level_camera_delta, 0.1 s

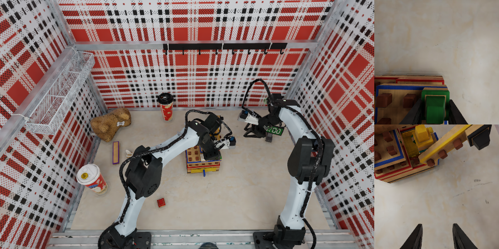R 284 739 564, -55 82 15, 26 0 97, 39. L 132 768 452, 47 88 3, 8 -1 -100, 30. Camera 899, 0 77 64, 100 1 0

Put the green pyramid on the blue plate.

R500500500500500500499 L505484503504501496487
